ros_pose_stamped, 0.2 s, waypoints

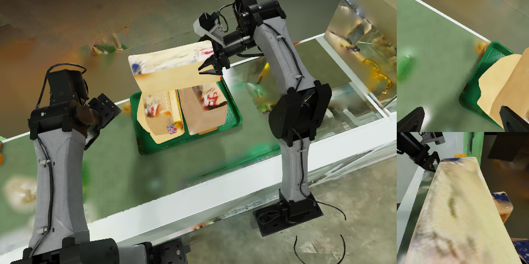R 459 -91 299, 16 93 -33, 98 -18 -3, 75. L 395 235 248, 52 15 -84, 48 -86 15, 92. Camera 3 2 770, 44 -5 -90, -30 -95 -9
right_pose: {position: {x: 0.4591, y: -0.0906, z: 0.2989}, orientation: {x: -0.633, y: -0.516, z: -0.437, w: 0.377}}
right_gripper: {position: 0.0752}
left_pose: {position: {x: 0.3951, y: 0.2349, z: 0.2482}, orientation: {x: 0.923, y: 0.262, z: 0.283, w: 0.001}}
left_gripper: {position: 0.0920}

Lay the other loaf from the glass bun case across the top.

right_pose: {position: {x: 0.4506, y: -0.0799, z: 0.3282}, orientation: {x: -0.571, y: -0.529, z: -0.481, w: 0.404}}
right_gripper: {position: 0.0361}
left_pose: {position: {x: 0.3952, y: 0.2347, z: 0.2481}, orientation: {x: 0.923, y: 0.261, z: 0.282, w: 0.001}}
